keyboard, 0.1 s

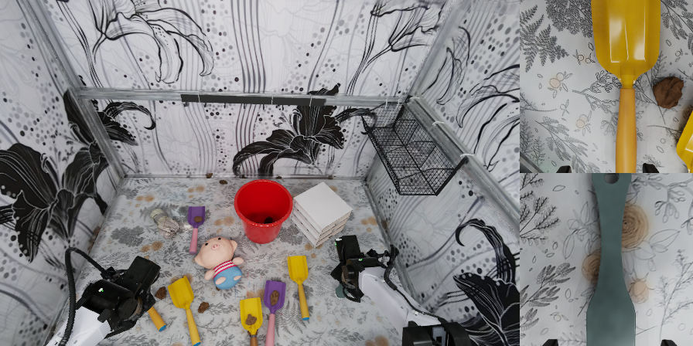R 318 833 309, 26 93 24, 64 1 -76, 59. L -319 771 209, -25 94 23, 70 1 72, 41. Camera 893, 2 73 69, 100 -3 0

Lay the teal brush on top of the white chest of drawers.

R> f6 s3 k1 x1
